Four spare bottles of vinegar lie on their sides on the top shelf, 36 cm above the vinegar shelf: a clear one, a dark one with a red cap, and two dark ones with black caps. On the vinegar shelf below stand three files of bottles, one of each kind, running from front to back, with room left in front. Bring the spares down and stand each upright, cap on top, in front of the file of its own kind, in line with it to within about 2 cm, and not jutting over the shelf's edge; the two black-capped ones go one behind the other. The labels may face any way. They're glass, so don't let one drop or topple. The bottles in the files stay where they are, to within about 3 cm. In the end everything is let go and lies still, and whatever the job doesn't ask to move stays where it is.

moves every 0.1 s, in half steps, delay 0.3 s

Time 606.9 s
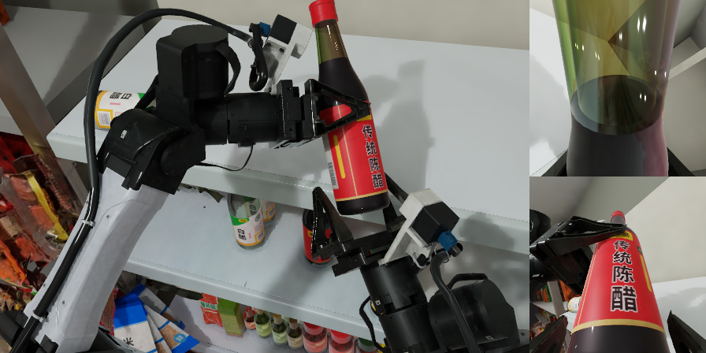C545 R521606343473451583581536547091 L518592356597515518524431432060

R512552488508510462500 L446490470534472486490
R510518496508512474500 L447492472536474486490
R496496501509512478500 L446488468542476483490
R477488498512510474500 L446494468542476485490
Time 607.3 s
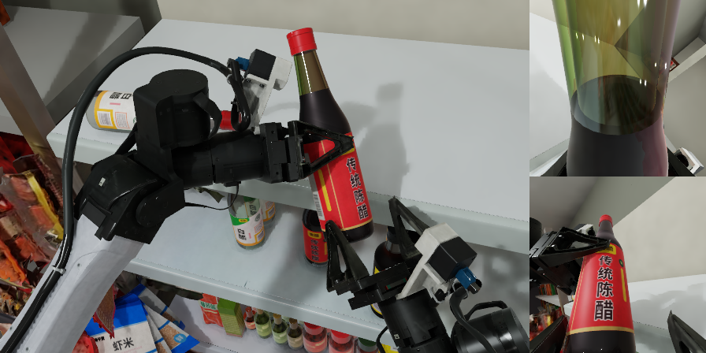C545 R524610339469451581584526548092 L514600352595516528532438428060

R469474497512508476500 L450502478540474485490
R459468497512508476500 L456502491542472485490
R453470498512508474500 L460506501540472485490
R447470497512508472500 L467510511538470486490
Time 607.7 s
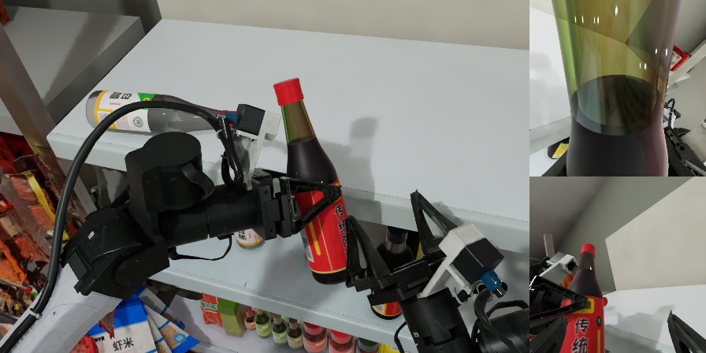C545 R527605338471446579585523547092 L510611345593514535537450422060

R449466496512508474500 L475508518536468484490
R451460496513508478500 L477508522534468484490
R455480499507508479500 L473480523525472482490
R455482499506506477500 L476480528523470480490
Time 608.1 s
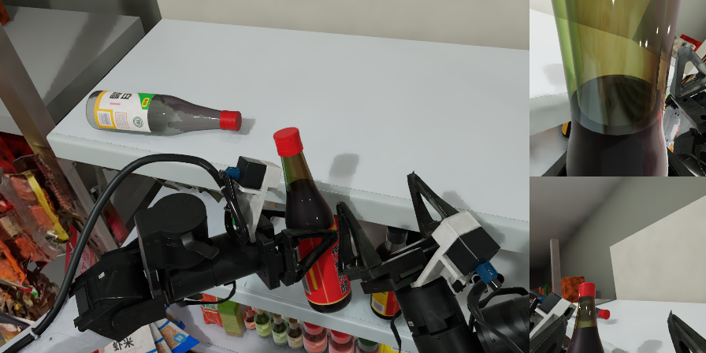C545 R524596337470442575587515547092 L509626343590512543544464418060

R453478500506506477500 L485478529524470476490
R455468499509506478500 L488496526525468480490
R456480501505506479500 L486492527519472483490
R456482501505506479500 L488496528516470487490
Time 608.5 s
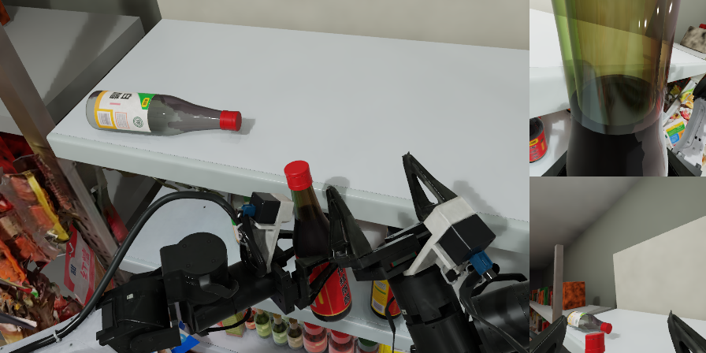C545 R521586335468438572588509547092 L511638345584508553553476419060

R456478501505506479500 L493492532514468486490
R453472500507506479500 L499502529512466488490
R456484501505506479500 L494496527510470488490
R456486501505506479500 L490502528508468489490
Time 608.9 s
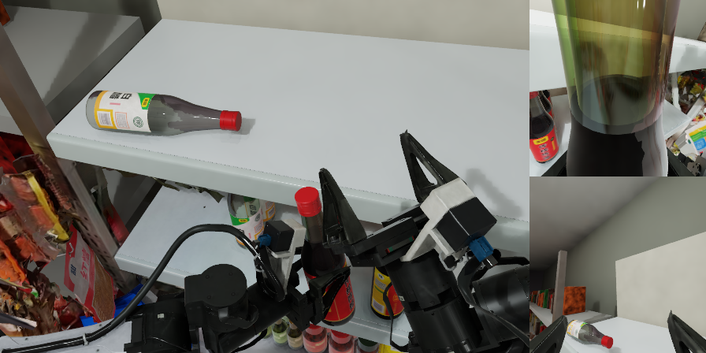C545 R520579334467436569588505547092 L513647347579507561561484422060

R456486501505506479500 L488508528508466489490
R453482500505506479500 L489510530506464487490
R456490501503506479500 L488504528504466487490
R456496503503506479500 L483498529504468485490
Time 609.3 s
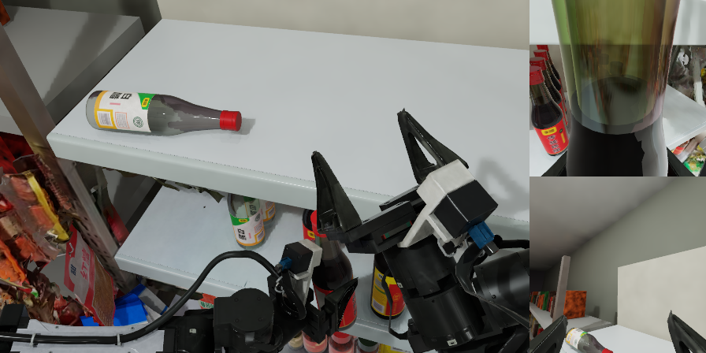C545 R518572333465434566588500547092 L515659349571508570570492429060

R456502503501506482500 L480486528503470481490
R456504503499504482500 L480482526501472480490
R454510506499504480500 L482480523501474480490
R458512505499504482500 L485474521500478478490
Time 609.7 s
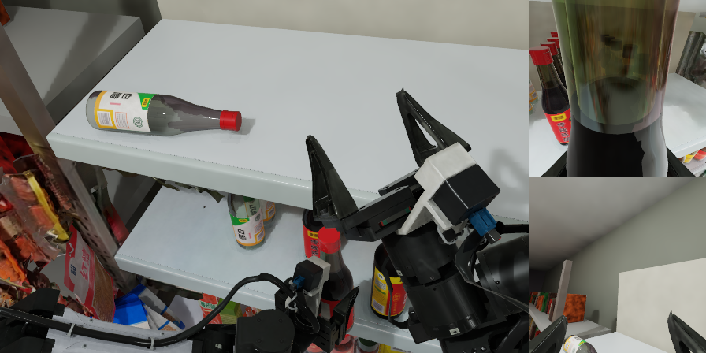C545 R517566332464432564589497546092 L514669352561510579579498439060

R461514507497506484500 L487470518500480478490
R459516507497506482500 L488468516500482478490
R457518507497506482500 L490470516498482476490
R457518507497504482500 L490470516498484476490
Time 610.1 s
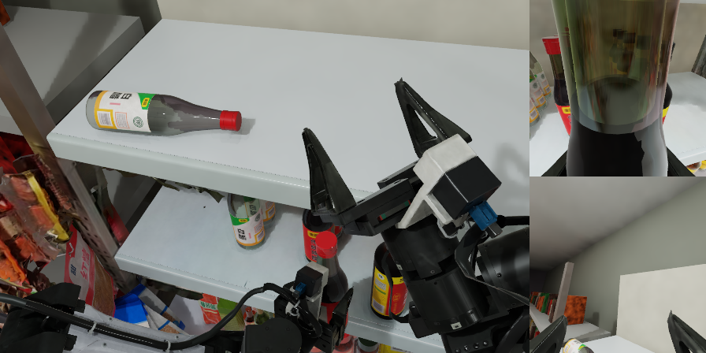C545 R517564331463431563588495546092 L512673354555510583584500445060

R457518507497504482500 L492470515498484476490
R459522507497504482500 L492464513500486476490
R459524509495504485500 L494462513500488476490
R459526509495506485500 L494458511500488476490
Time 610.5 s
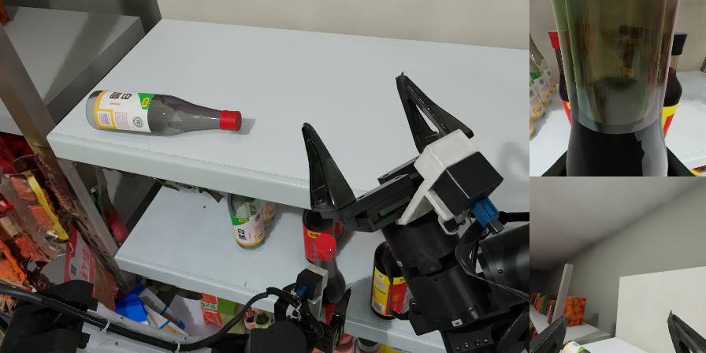C545 R516563331463431562588494546092 L512675355552510585585500448060

R459526509495506485500 L494458511500490478490
R459526509495506483500 L496456511500490478490
R461526508495504485500 L495456509500490476490
R463524510495504485500 L495456509500490476490
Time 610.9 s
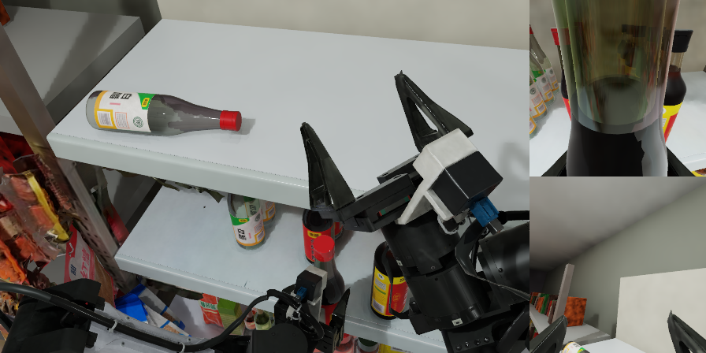C545 R516563331462431562588493546092 L512676355551509586586500449060

R461526508493504485500 L496456511500490476490
R463524510494504487500 L497458509498492478490
R463526510493506485500 L497458509498492478490
R463526510493506485500 L497456509498492478490
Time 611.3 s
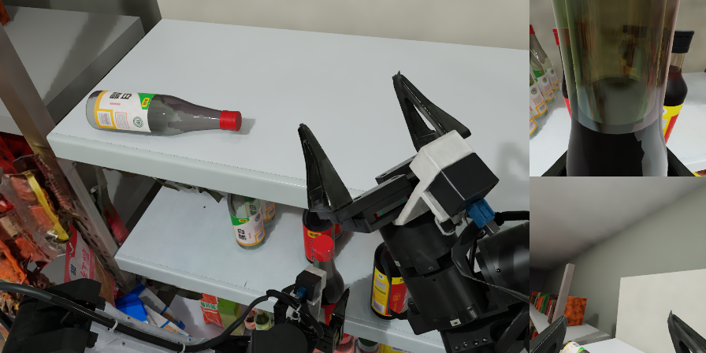C545 R516563331462431562588493546092 L511675355550509586586500450060

R463526510493504485500 L497452509500492474490
R463526510493506485500 L499450508500492474490
R463526510493504485500 L497450509500492474490
R463526510493504485500 L497452509500492476490
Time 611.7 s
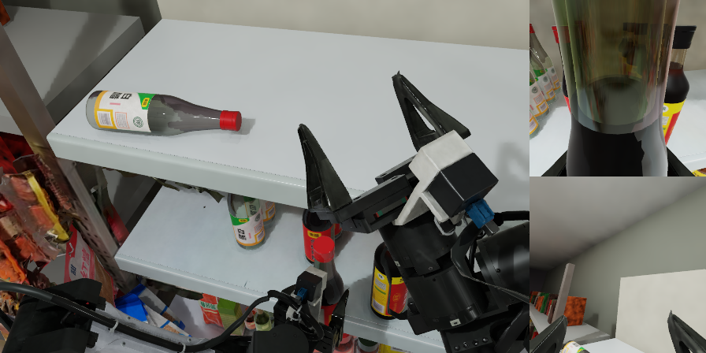C545 R516563331462431562588492546092 L511676355550510586586501450060

R463526512494504487500 L497452509500492476490
R465524510494504487500 L497452509500492476490
R463526510493504485500 L497452509500492476490
R463526510493504485500 L497452509500492476490
R463526510493504485500 L497458509500492478490
R465524510494504487500 L499464508499494482490
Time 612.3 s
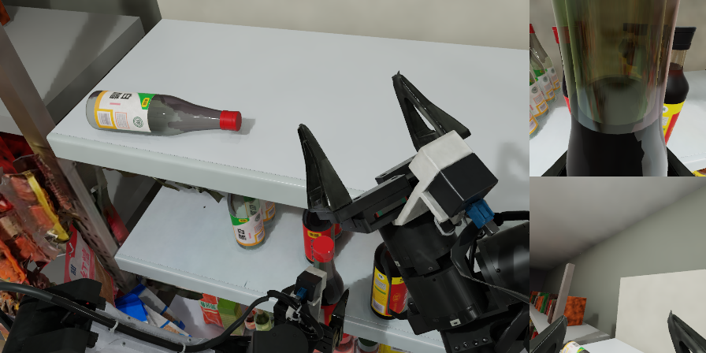C545 R516563331462431562588492546092 L511675355550509586586500450060

R465524510494504487500 L503474506498496488490
R463526510493504485500 L505478503499498492490
R463526510493504485500 L506476501499500492490
R463524510494504487500 L508474501500500490490
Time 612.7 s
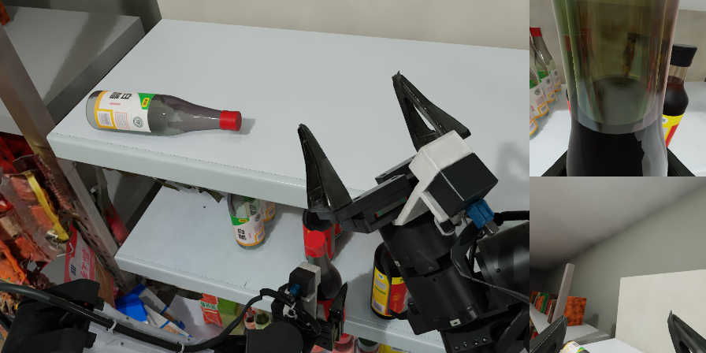C545 R516563331462431562588492546092 L510673356548506587588495452060

R465524510494504487500 L508474501500500490490
R463526510493504485500 L509476503500500490490
R463526510493504485500 L509480503499500494490
R463526510493504485500 L508480501499500494490
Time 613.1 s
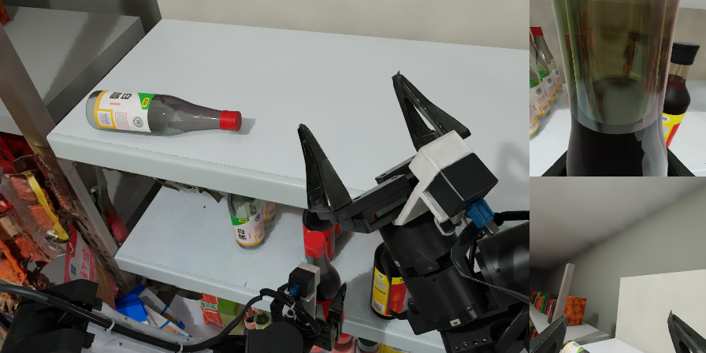C545 R516563331462431562588492546092 L510673356548506588588494452060

R465524510494504487500 L494504511497490496490
R465524510494504487500 L478524524497480496490
R463526510493504485500 L472534527498478498490
R463526510493504485500 L461544547497468505490
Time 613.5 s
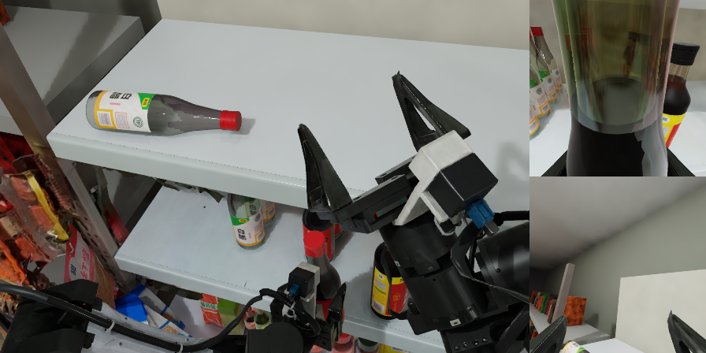C545 R516563331462431562588492546092 L510673356547506588588495453060

R463524510494504487500 L456546564495462507490
R465524510494504487500 L464532555497468505490
R463526510493504485500 L479508558498472500490
R463526510493504485500 L495488570500474498490
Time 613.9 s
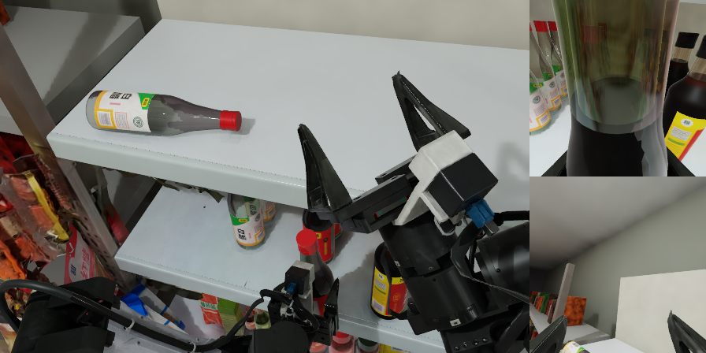C545 R516563331462431562588492546092 L505679364531508595595496469060

R463526510493504485500 L505480576501474496490
R465524510494504487500 L525482577503488493490
R465524510494504487500 L537494575
R463526510493504485500 L535512565502506502490
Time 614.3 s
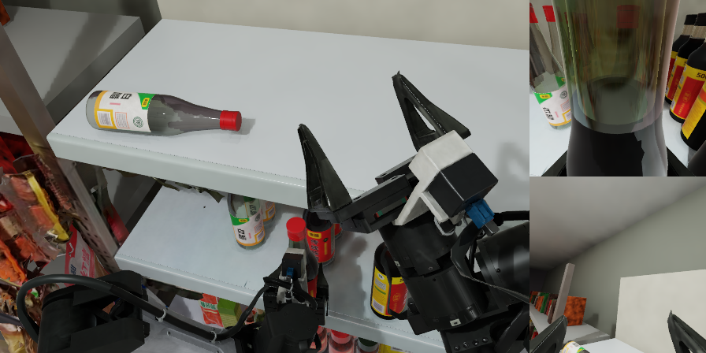C545 R516563331462431562588492546092 L501680375515509598599496485060

R463526510493504485500 L535518551501510506490
R463524510494504487500 L529524530499512506490
R465524510494504487500 L525524518499510506490
R463526510493504485500 L519526507497510507490
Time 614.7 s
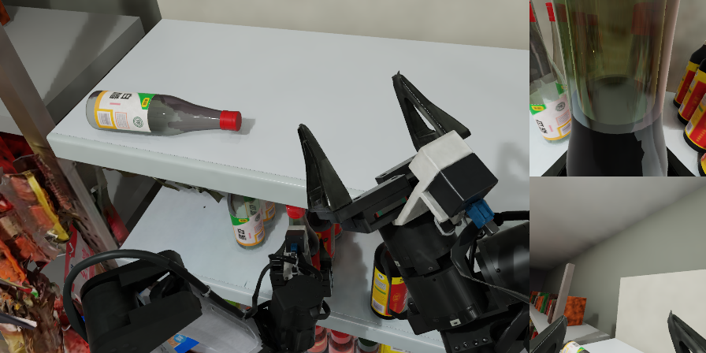C545 R516563331462431562588492546092 L503683383512508599599496488060

R463526510493504485500 L513530504496510511490
R463524510494504487500 L506530501494508511490
R465524510494504487500 L502532500494508513490
R463526510493504485500 L500528500494506511533
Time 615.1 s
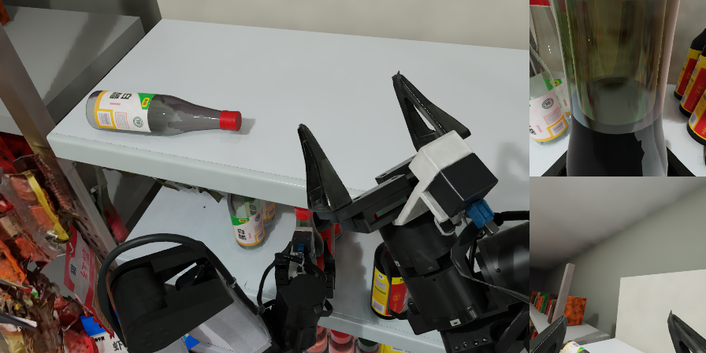C545 R516563331462431562588492546092 L505688385516511598599500484060

R463526510493504485500 L500528502494506511533
R463526510493504485500 L500530502494506511526
R465524510494504487500 L500532500494506511500
R465524510494504487500 L499534494494506513500
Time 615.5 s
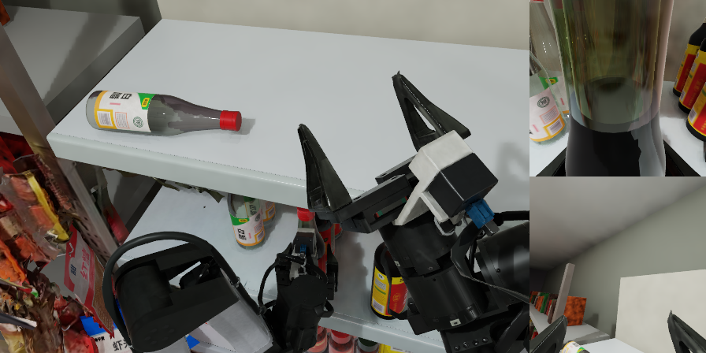C545 R516563331462431562588492546092 L505688385516511598599500484091

R463526510493504485500 L496536487492506513500
R463526510493504485500 L487540468491504518500
R463526510494504487500 L474542452491502518500
R465524510494504487500 L468534428492502515500
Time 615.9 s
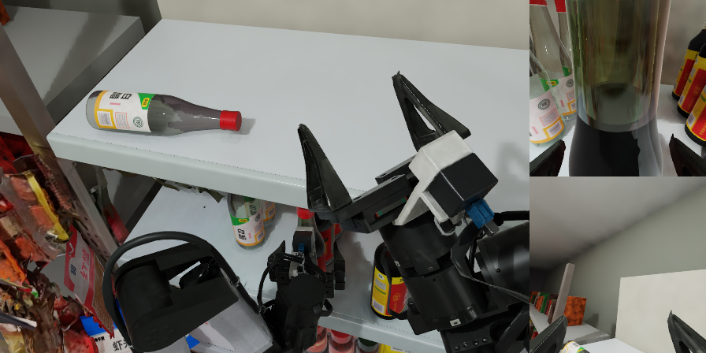C545 R516563331462431562588492546092 L505687385516510598599498484091

R463526510493504485500 L464530419492500513500
R463526510493504485500 L459508426495498505500
R463526510493504485500 L452488441497496494500
R465524510494504487500 L449464460499494482500
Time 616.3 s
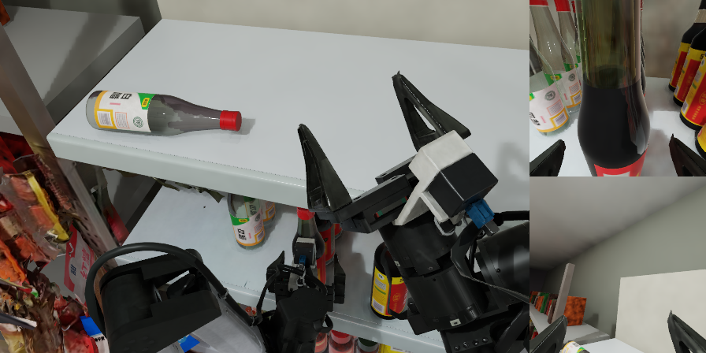C545 R516563331462431562588492546092 L504688375518512598598503481091

R465524510494504487500 L453452471498494476500
R463526510493504485500 L454438479499496472500
R463526510493504485500 L459422484498496466500
R463524510494504487500 L455412487498496464500
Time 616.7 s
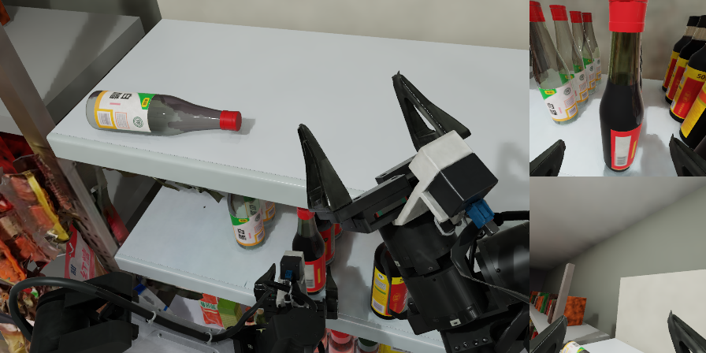C545 R516563331462431562588492546092 L498678367518510598598494483091

R465524510494504487500 L449414488498498466500
R463526510493504485500 L442414491496496466500
R463526510493504485500 L438414494495494470500
R463526510493504485500 L437406500494490466500
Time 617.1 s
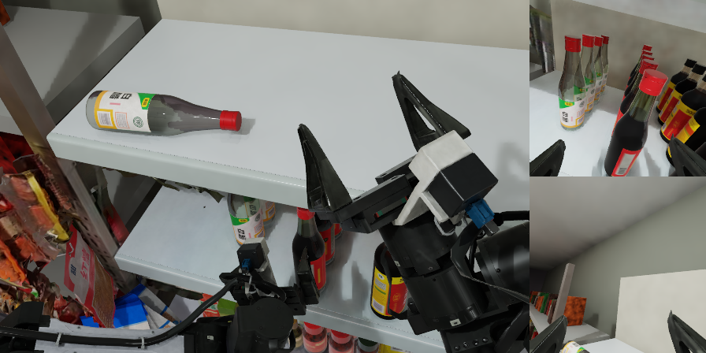C545 R516563331462431562588492546092 L487659364516505599594469486091

R465524510494504487500 L436402505494486464500
R465524510494504487500 L446406515491480467500
R463526510493504485500 L458410525487476472500
R463526510493504485500 L471420535483472472500
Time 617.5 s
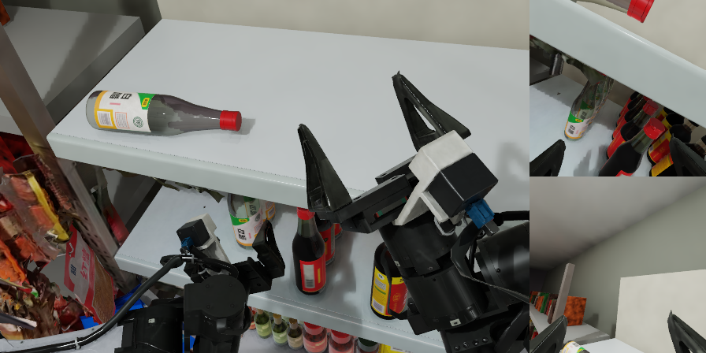C545 R516563331462431562588492546092 L476642364511504599588454492091

R465524510494504487500 L485434543480472475500
R465524510494504487500 L490446550479472473487
R463526510493504485500 L493454556477472471487
R463526510493504485500 L494464560475474472493
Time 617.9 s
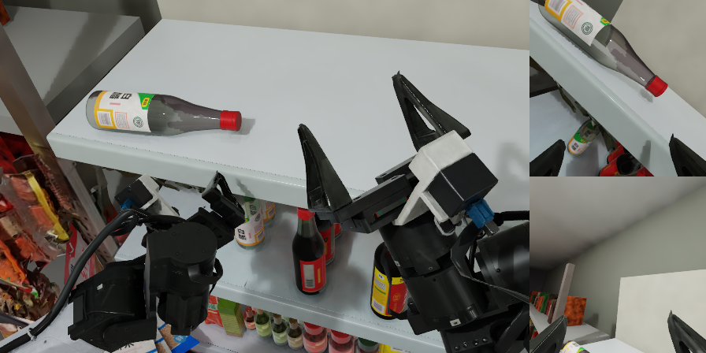C545 R516563331462431562588492546092 L462620369488509599577439515088

R463526510493504485500 L495472566475474472500
R465524510494504487500 L494484574473474472500
R465524510494504487500 L494496576473474472500
R463526510493504485500 L506512562476486480500
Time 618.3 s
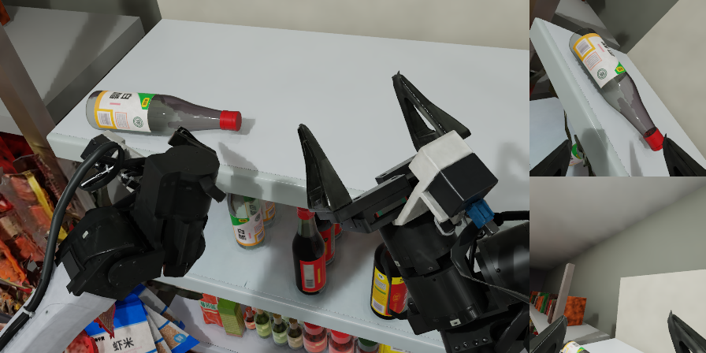C545 R516563331462431562588492546092 L455608375470518594564430533079

R463526510493504485500 L506522560479488481500
R463526510494504487500 L499526553479490485500
R465524510494504487500 L494522552479488485500
R463526510493504485500 L501528544480492489500
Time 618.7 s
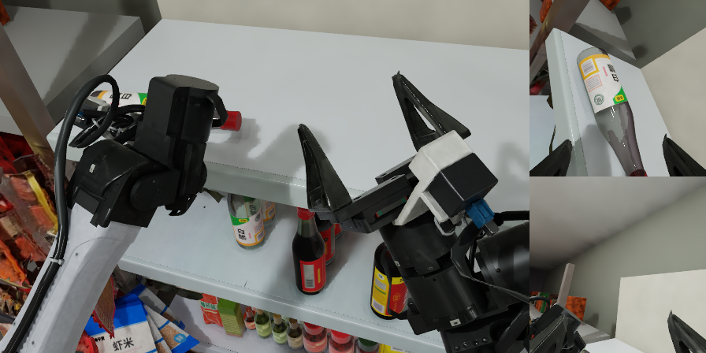C545 R516563331462431562588492546092 L451603384459528587548426547079

R463526510493504485500 L505532542482494491500
R463526510493504485500 L507540539481496493500
R465524510494504487500 L502536534481496495500
R465524510494504487500 L501534530483498495500
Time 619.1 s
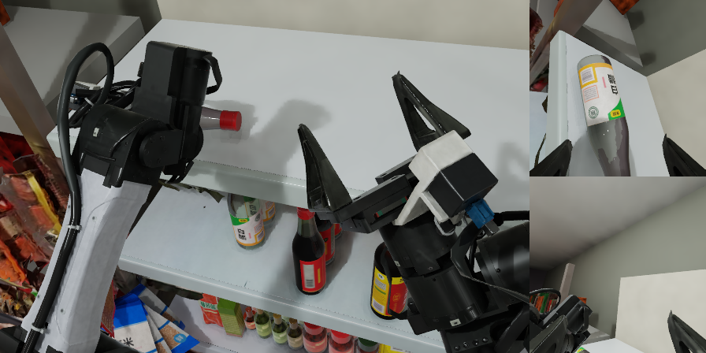C545 R516563331462431562588492546092 L448601390453534581538425554079

R463526510493504485500 L503536532481498495500
R463526510493504485500 L503538532481498497500
R463524510494504487500 L506540534481498497500
R465524510494504487500 L507542527481500497500
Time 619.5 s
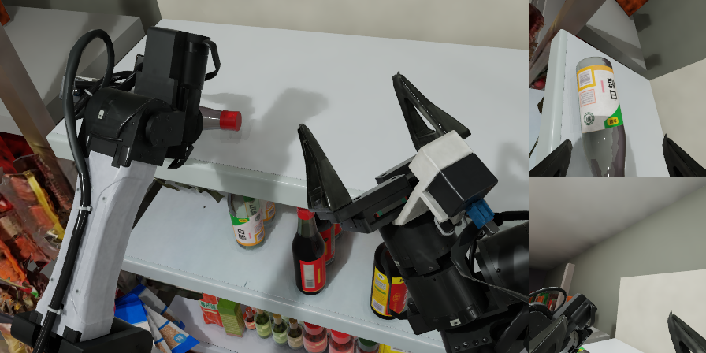C545 R516563331462431562588492546092 L446601392451537579534424556079

R463526510493504485500 L510540523482502499500
R463526510493504485500 L511538518484504499500
R463526510494504487500 L511540518484504501500
R465524510494504487500 L511540518482504501500
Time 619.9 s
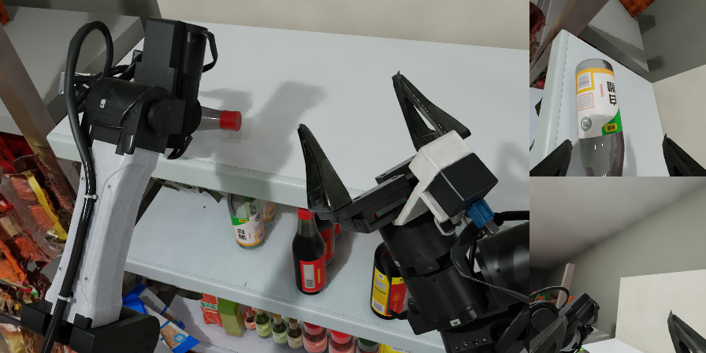C545 R516563331462431562588492546092 L445601394450538578531424557079

R463526510493504485500 L509540519482502501500
R463526510493504485500 L511540518482502501500
R463526510493504485500 L511540518482502503500
R465524510494504487500 L511540518484504503500
